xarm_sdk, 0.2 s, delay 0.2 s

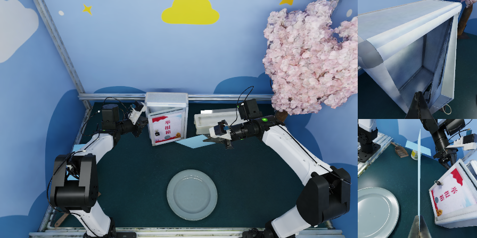R 301 -62 266, 1 90 -43, 93 15 35, 1. L 451 179 201, 58 -73 -35, -78 -62 0, 0. Camera -125 56 895, 64 -2 -76, -1 -100 1
right.set_servo_cartesian([301.0, -62.3, 265.8, 141.2, -56.6, 133.1])
right.set_gripper_position(9)
left.set_servo_cartesian([450.7, 178.8, 201.3, -179.2, -69.6, -52.3])
left.set_gripper_position(0)

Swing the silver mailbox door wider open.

right.set_servo_cartesian([290.8, -61.7, 275.8, 139.1, -58.5, 136.0])
right.set_gripper_position(0)
left.set_servo_cartesian([396.6, 155.8, 201.1, -180.2, -69.7, -50.3])
